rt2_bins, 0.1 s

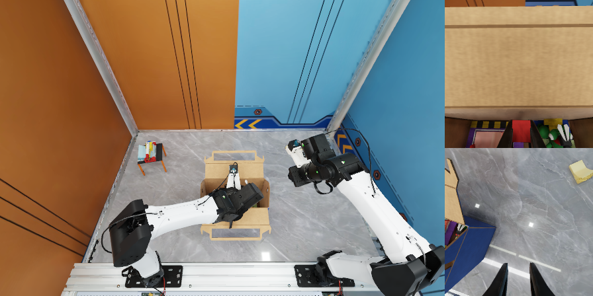R 280 -204 236, 47 16 -87, 34 -94 1, 26. L 279 17 161, 81 -2 -58, -3 -100 0, 16. Camera -135 49 875, 65 1 -76, 0 -100 -1

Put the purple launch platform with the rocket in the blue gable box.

0 128 128 128 128 128 128 184 128 128 128 127 127 129 175
